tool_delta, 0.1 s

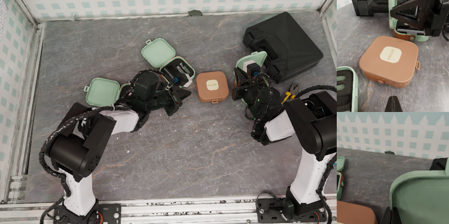R 217 804 467, -31 13 94, 95 -1 32, 2. L 47 823 393, 82 42 39, 43 -1 -90, 0. Camera 880, -2 93 37, 100 2 0

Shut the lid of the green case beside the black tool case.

R496502494500500501498 L500500500500500500500
